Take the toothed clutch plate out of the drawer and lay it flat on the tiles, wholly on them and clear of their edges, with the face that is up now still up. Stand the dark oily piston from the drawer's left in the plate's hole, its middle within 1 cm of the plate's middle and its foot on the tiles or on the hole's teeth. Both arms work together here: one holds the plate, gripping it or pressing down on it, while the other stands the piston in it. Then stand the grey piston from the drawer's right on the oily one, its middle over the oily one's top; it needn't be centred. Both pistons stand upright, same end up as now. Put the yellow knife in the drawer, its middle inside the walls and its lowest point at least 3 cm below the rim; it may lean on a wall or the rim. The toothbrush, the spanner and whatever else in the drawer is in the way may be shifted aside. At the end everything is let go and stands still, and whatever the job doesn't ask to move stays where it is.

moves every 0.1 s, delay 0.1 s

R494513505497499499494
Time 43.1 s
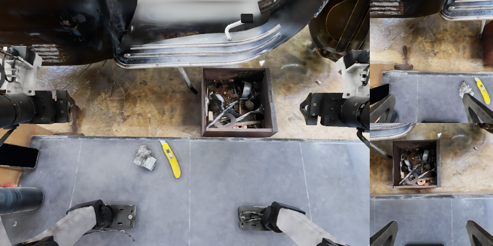C572 R582623299500589546600501498092 L422620301498588547600502502092

R487525510494498499494
R487525511494498499500
R488526515495498498492
R489528517495499497492
R486532519494499496500
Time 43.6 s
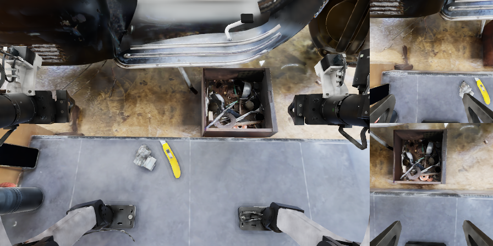C572 R576633301498593537600501503080 L422620301498588547600502502092

R485535520493499496491
R486536521493499496491
R486535520494499496500
R485535519494499496492
R484536519494499496492
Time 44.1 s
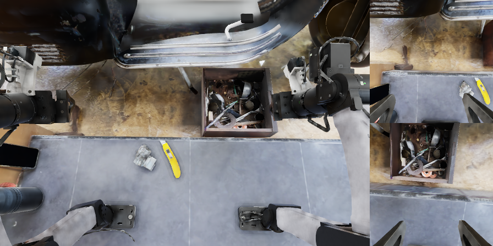C572 R569648308499597525600499509067 L422620301498588547600502502092

R485535518493499496500
R485536518493499496491
R485537518492499496492
R484537517492498496500
R484538516493498496491
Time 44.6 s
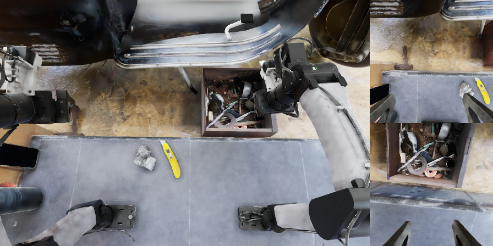C572 R561663314501599513599498513056 L422620301498588547600502502092

R485536517494498496491
R486534517495498496500
R488536517495499497493
R489536518497499497493
R490534519498499497500
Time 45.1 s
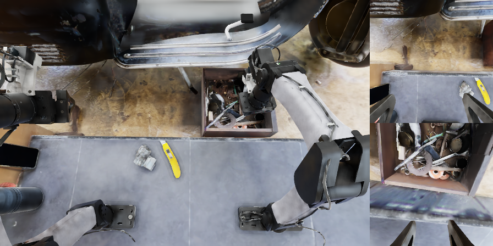C572 R556680318503600502598497517041 L422620301498588547600502502092

R491535518499499497500
R493537517
R495538517501499498500
R498540514
R500544510
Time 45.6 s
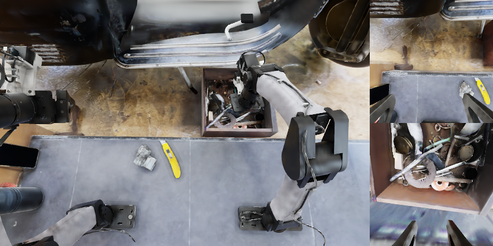C572 R553695324503600502598497518041 L422620301498588547600502502092

R501547507
R502547506500499498500
R503544506
R504538505502499498500
R505532504
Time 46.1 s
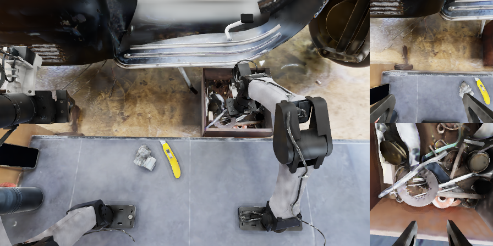C572 R552712326503600502598496518041 L422620301498588547600502502092

R504523503
R504520502
R505519500499499497500
R505518498499499497500
R506518496498499497500
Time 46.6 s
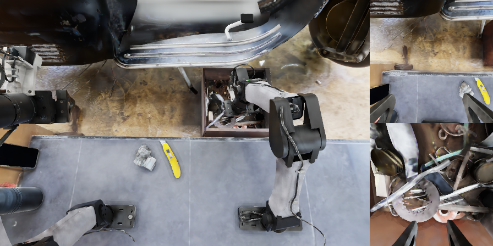C572 R552718328503600506598496518041 L422620301498588547600502502092

R506517496498499497500
R506517496497499497500
R506517495497499497500
R506515495497499497500
R506510496498499498500
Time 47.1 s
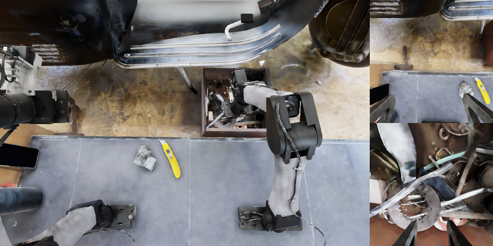C572 R552722329503600506598496518041 L422620301498588547600502502092

R506508495498499498500
R506507494497499497500
R507507493497499497500
R507507493497499497500
R506506494497499498500
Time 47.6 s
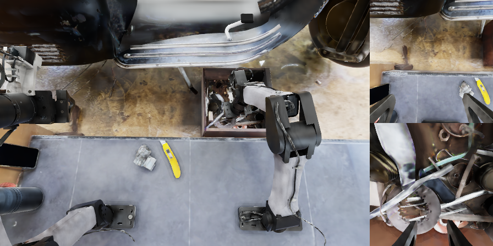C572 R552723329503600506598495519041 L422620301498588547600502502092

R505505495497499498500
R503503496
R502501497
R500499498
R500499498
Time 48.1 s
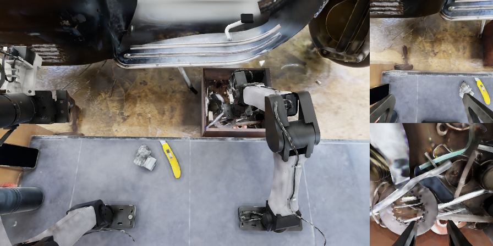C572 R554724328505600505598494520041 L422620301498588547600502502092

R500499498
R500499498
R500499498
hold
hold
hold
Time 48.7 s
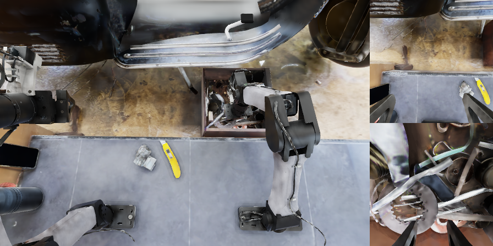C572 R554724327505600504598494520041 L422620301498588547600502502092

hold
R499499502
R499499502
R499506502
R499514502499500499500
R498519502498500499500
R498520503498500499500
R498515504
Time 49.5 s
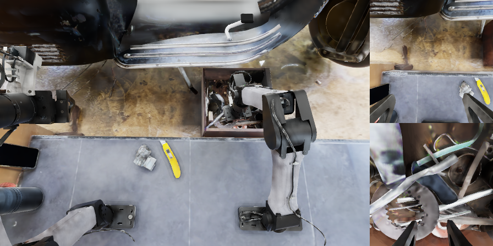C572 R554730326506600499598494520041 L422620301498588547600502502092

R499512506500500500500
R498508506
R498505505
R498502504501500500492
R498501504501500500492
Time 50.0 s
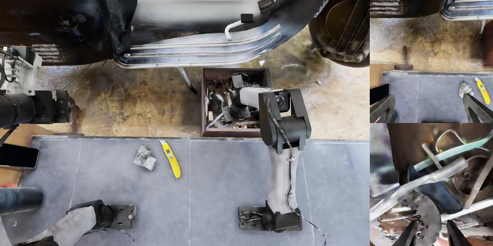C572 R554732326506600498598494520037 L422620301498588547600502502092

R499501503501500499484
R499502502501500499484
R501501502501500499484
R501502498500500499484
R501502497499500499484
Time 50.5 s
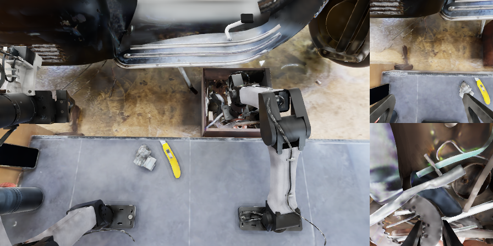C572 R553732328506600500598494520027 L422620301498588547600502502092

R501502497499500499492
R502502497499501499492
R507499497500501499492
R512495497
R518493497
R524490497
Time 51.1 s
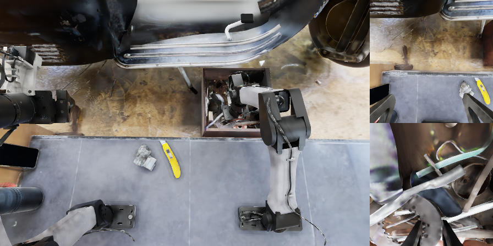C572 R553732328505600500598495520027 L422620301498588547600502502092

R528485498500500493490
R532478498500500487490
R534473499499500480490
R536468499499500474490
R537463499498500467490
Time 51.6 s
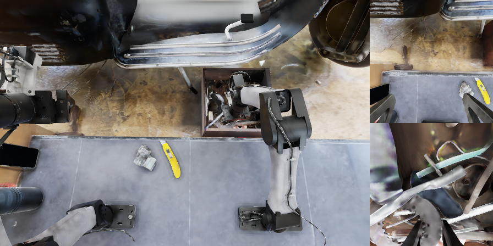C572 R553732328507600500597493521027 L422620301498588547600502502092

R538460498497501463490
R539458498497502461490
R533460496497503463490
R520453495497502473490
R509445496497501483490
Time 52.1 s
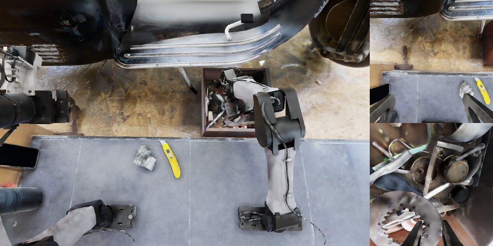C572 R563720330546589499587456522027 L422620301498588547600502502092

R506435496500504494490
R505426497505508501490
R502419497511513508490
R499417498516516512490
R498425491516519516490
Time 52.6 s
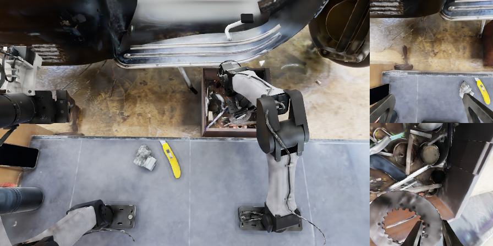C572 R564701329548588500587452514027 L422620301498588547600502502092

R498437481514520518490
R497453467511518518490
R497463459511517518490
R495470461511514516490
R495476466513513515490
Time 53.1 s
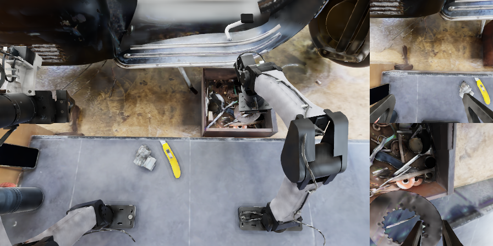C572 R567685316536593500593465492027 L422620301498588547600502502092

R494482470514512514490
R495487468514511514490
R494488482513509512490
R494488483514508512490
R495489481515508512490
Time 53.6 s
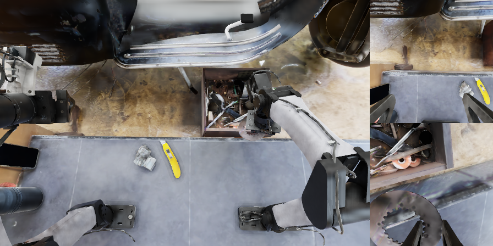C572 R568683301528596503594473480027 L422620301498588547600502502092

R496491469515509512490
R495489481514508511490
R494490483514508511490
R495492480513508512490
R496494469513508512490
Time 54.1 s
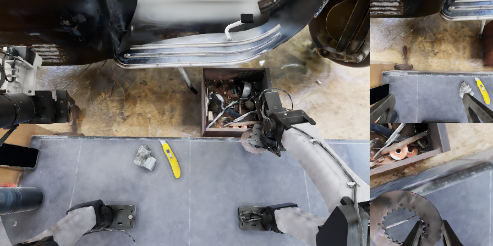C572 R570683287523597507594480471027 L422620301498588547600502502092

R495492480512507511490
R494494480512507511490
R494497478510506511490
R495499472509506511490
R494497476509506510490
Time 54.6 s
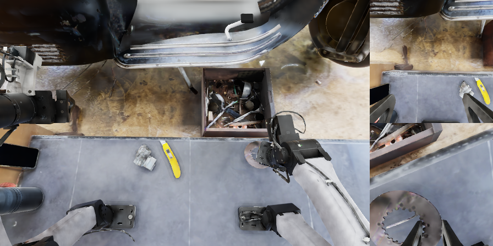C572 R572683275517597515592489462027 L422620301498588547600502502092

R493497484507504509490
R492503488505503508490
R492506492504502507490
R492508494504502506490
R492505498505502506490
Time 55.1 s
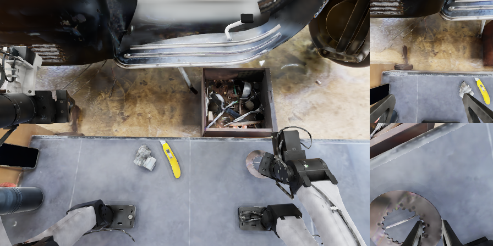C572 R572685268515598515591492460027 L422620301498588547600502502092

R492504500507501506490
R492503502508501506490
R492503504508501506490
R491502506508501506490
R491501507508501506490
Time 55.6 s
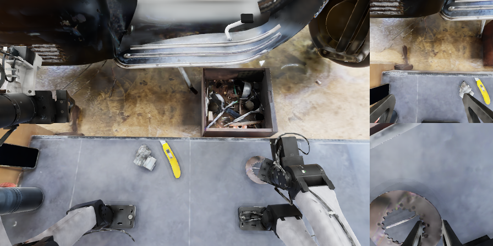C572 R572688264516598513591491459027 L422620301498588547600502502092

R491499509509501506490
R491497511509501506490
R491496512509501506490
R491496512509501506490
R491496512509501506490
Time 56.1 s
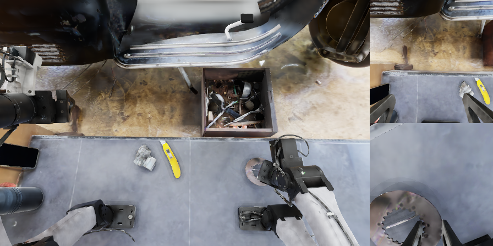C572 R572689264515598513591492458027 L422620301498588547600502502092

R493497511508500505490
R495498507505500504490
R497499504502500503490
R498500502
hold
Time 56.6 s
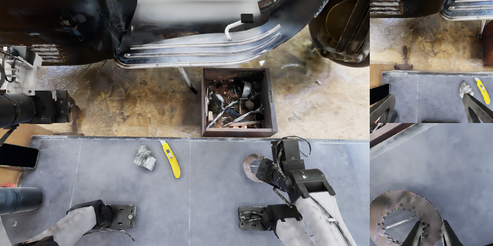C572 R570688266510598520591499458027 L422620301498588547600502502092

hold
hold
hold
R500511500
R500522500
R499525500
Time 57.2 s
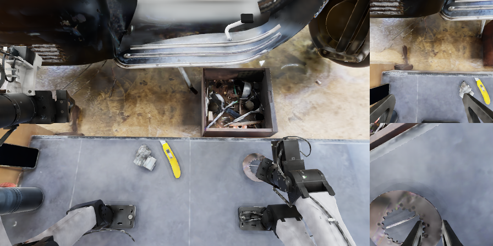C572 R570691266510597520591500458027 L422620301498588547600502502092

R499520502
R499509506
R499503507
R500501505501500500516
R500501502500500500516
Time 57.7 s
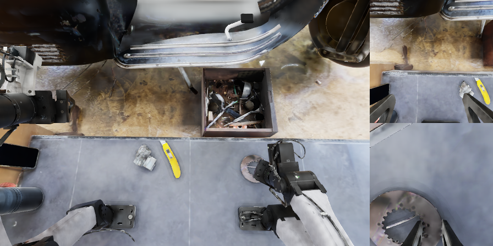C572 R570695267509597521591500458031 L422620301498588547600502502092

R500501500499499500512
hold
hold
hold
R499484498
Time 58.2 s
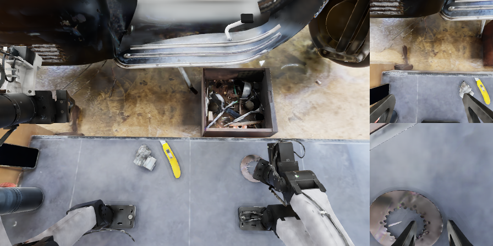C572 R570696267509597520591500458042 L422620301498588547600502502092

R498468498
R492464511500505502500
R488468522499511505500
R488482517497511505500
R487495519495514506505
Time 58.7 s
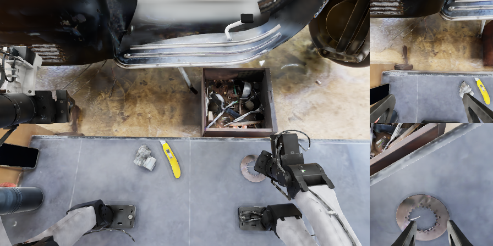C572 R567686274508597522588504452042 L422620301498588547600502502092

R484499525497515507505
R483497534501516508500
R481496542504517509500
R480496547505518509500
R480496546505517509500
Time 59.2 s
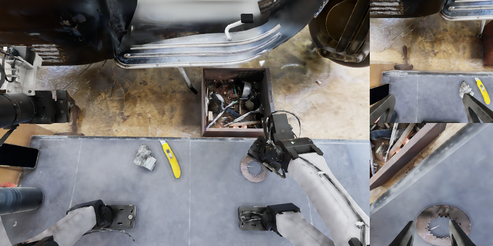C572 R562688284504599514577506436047 L422620301498588547600502502092

R479497547505518509506
R479497547504519509506
R479498544503518509500
R479498545503518509500
R478498544503518510500
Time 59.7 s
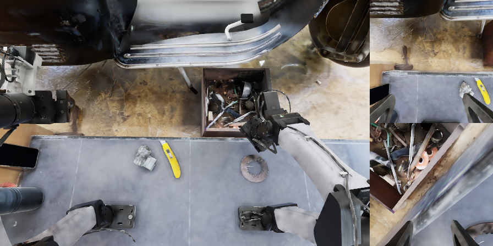C572 R556689300498599516560514421052 L422620301498588547600502502092

R478498542503517509500
R478499543502517509506
R478500543502518509506
R479500541501517509500
R478505539501516509500
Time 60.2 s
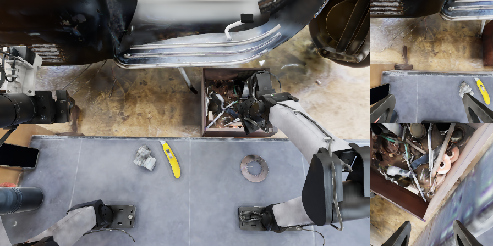C572 R550691317492598519540521411057 L422620301498588547600502502092

R476509539501516509500
R475514540501515509500
R480510528501511506500
R481516523502508505500
R480522521502506504500
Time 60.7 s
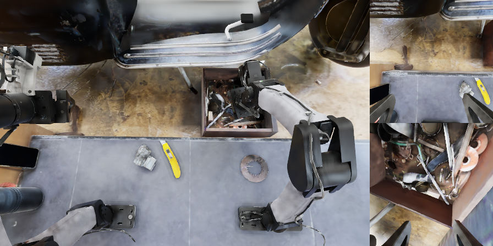C572 R545696329488597521523524406057 L422620301498588547600502502092

R478532525502506504500
R481525520502504503500
R482525519503503503500
R482524518504502502500
R482528518504501502500
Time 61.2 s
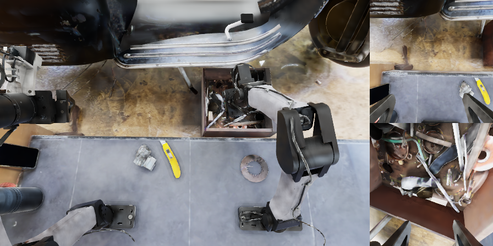C572 R540708335487597523518525405057 L422620301498588547600502502092

R483527514503500502500
R486517512503500501500
R487512513503500501500
R487510513503500501500
R488512511
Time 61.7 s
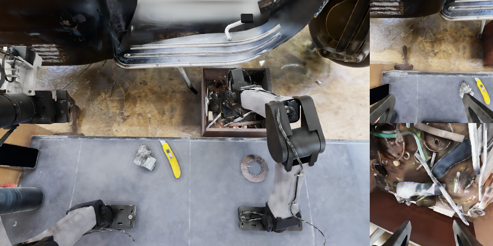C572 R537717338486596524517526405057 L422620301498588547600502502092

R489513507
R490511506
R489510506
R489509506
R489510506
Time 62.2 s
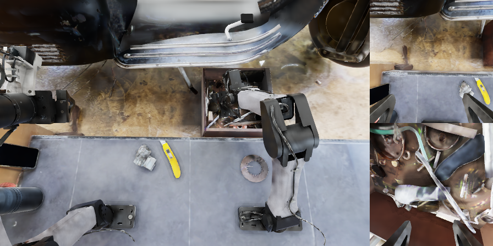C572 R536721339486596525517527405057 L422620301498588547600502502092

R491508505
R492505504
R493503503
R493502503
R493502503
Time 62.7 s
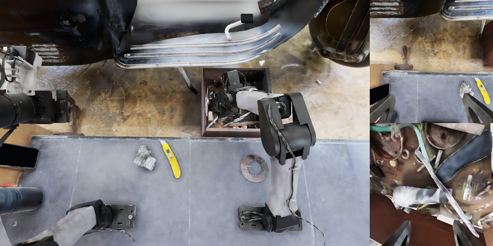C572 R536722339486596525517527405057 L422620301498588547600502502092

R493502502
R494502502
R497503500
R499502500
hold
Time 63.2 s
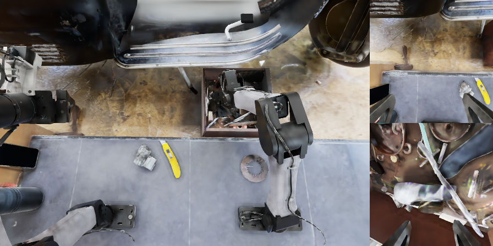C572 R534723340485596525517527405057 L422620301498588547600502502092

hold
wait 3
R498500500500504501500
R495500502500508502500
R493508504499508501500
R494516507499506500500
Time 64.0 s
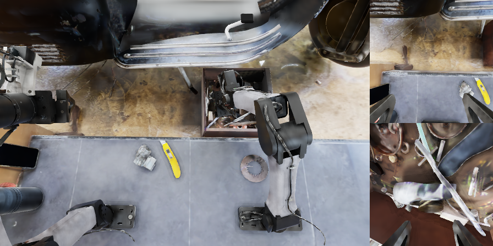C572 R532723340485596525512527405057 L422620301498588547600502502092

R496521508498504499500
R499522506498503499500
R500518505
R500515504
R500508504
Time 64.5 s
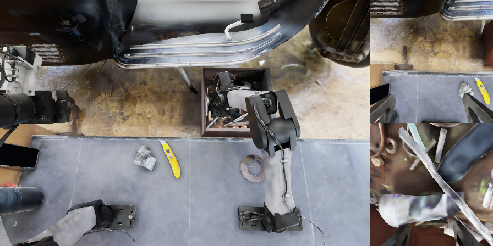C572 R531732342487596523509524403057 L422620301498588547600502502092

R500503504
R500500503
R500499503
R500499502501500499494
R500500502501500499494
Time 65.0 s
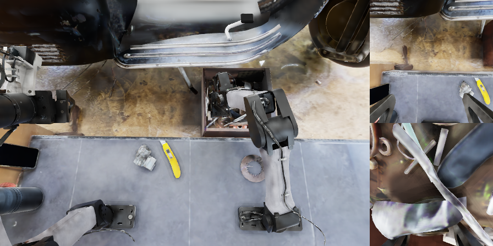C572 R531733343487596523509524403055 L422620301498588547600502502092

R500500502500500499488
R501500501500500500488
R501500500500500500488
R501501498499500500488
R501501498499500500494
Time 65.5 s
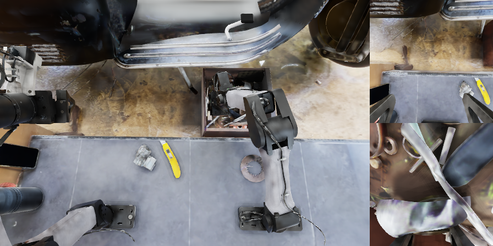C572 R530732343487596524509525404045 L422620301498588547600502502092

R501501499499500500494
R502493496499500500494 L513506496499499498494
R504485494499500500504 L527511492497499496494
R504483494 L528512491497498496500
R505477494 L529509488499496496492
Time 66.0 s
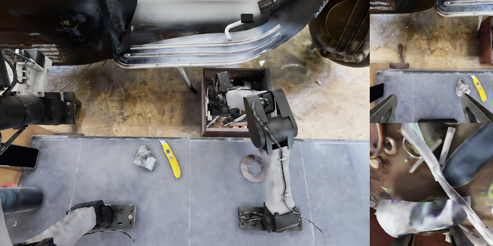C572 R530732343487596523509525404045 L429624300502590543600498499087

R506471493 L529509487499493496494
R506466493 L535512486499493495500
R504467496 L523507491500493497500
R507461495 L521508492500492497494
R511457491 L524509492500492496494
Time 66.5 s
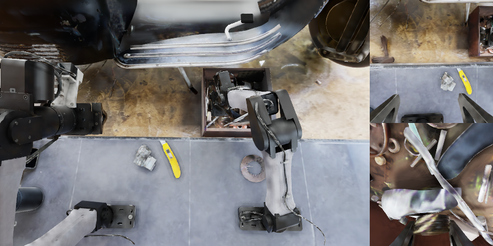C572 R531727342487596524509525404045 L442629295506592540600493501078

R515451487 L533513489499493495493
R513457491 L522508492500493496500
R515455491 L521507493500491496490
R516455487 L525508493500491496492
R519450481 L533512490499493495500
